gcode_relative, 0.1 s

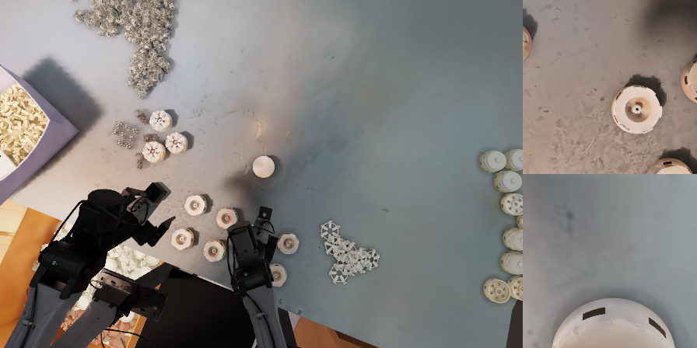R 297 -34 17, 31 4 -95, 10 -100 -1, 62. L 286 218 169, 46 -21 -86, -39 -92 1, 85. Camera 383 -11 897, 9 4 -99, 36 -93 0

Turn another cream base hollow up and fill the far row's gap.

T1 G91 G1 X0.3 Y0.5 Z0.8 A0.1 B0.1 C-0.1 S50.8
T2 G91 G1 X0.0 Y0.0 Z0.0 A0.0 B0.0 C0.0 S85.5
